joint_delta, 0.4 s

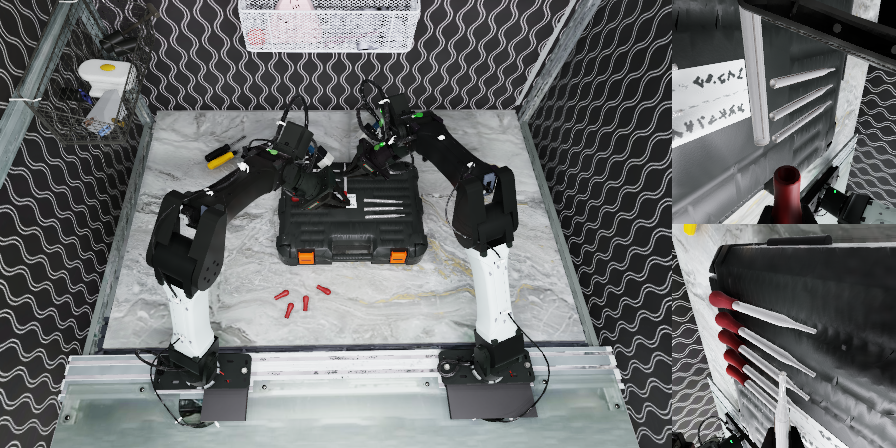R joints 20 133 116 -54 -45 30, 441 -15 123, -4 75 -66, -5 -66 -75, 5. L joints -26 111 84 -36 44 -38, 351 1 142, -1 -76 -65, 1 -65 76, 10. Camera -148 40 944, 48 -2 -88, -2 -100 2

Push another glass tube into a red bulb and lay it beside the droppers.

R502487504510502500495 L500500500500500500490
